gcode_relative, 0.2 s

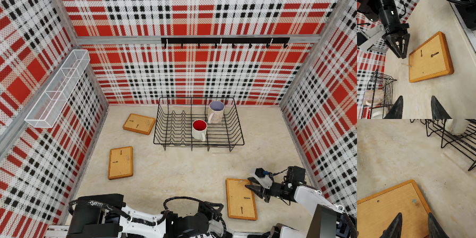R 225 -239 72, 42 74 -52, 87 -49 0, 35. L 99 -92 111, 47 -78 -42, -58 9 -81, 38. Camera -91 42 887, 64 4 -77, 4 -100 -2

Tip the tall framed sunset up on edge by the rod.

T1 G91 G1 X5.3 Y9.6 Z-10.4 A0.2 B0.2 C0.2 S36.0
T2 G91 G1 X0.0 Y0.2 Z-0.5 A0.0 B0.0 C0.0 S63.9
